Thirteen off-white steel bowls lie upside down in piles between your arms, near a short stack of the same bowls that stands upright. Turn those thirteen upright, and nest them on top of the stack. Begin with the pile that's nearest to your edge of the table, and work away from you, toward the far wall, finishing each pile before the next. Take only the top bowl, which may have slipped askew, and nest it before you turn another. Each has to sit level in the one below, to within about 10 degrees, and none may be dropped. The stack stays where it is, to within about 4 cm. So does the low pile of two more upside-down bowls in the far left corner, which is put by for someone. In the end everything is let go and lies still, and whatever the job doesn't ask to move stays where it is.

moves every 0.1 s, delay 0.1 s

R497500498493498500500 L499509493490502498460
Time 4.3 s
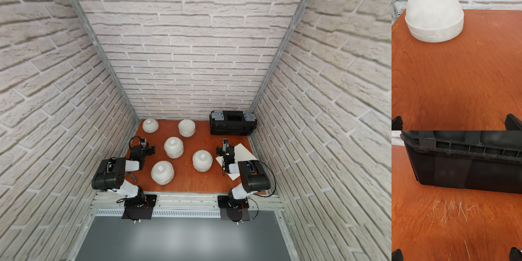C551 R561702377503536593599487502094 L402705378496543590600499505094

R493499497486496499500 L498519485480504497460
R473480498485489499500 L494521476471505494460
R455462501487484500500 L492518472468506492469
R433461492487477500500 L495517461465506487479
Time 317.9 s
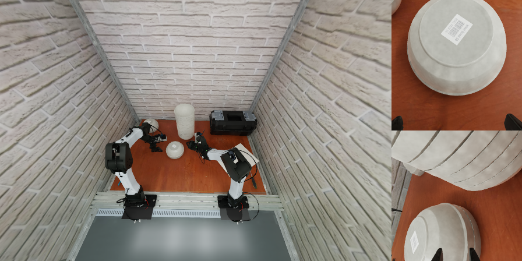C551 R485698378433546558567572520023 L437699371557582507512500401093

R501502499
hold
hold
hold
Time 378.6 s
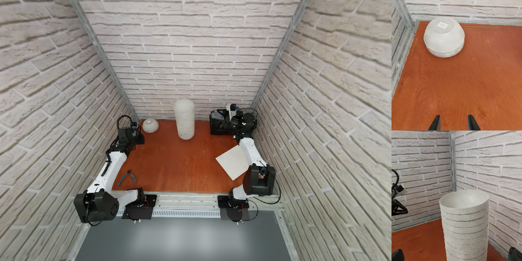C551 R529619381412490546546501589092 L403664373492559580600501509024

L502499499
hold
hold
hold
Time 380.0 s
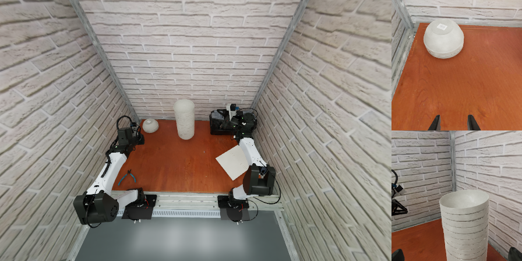C551 R529619381412490546546501589092 L404663373493558581600500509024

done
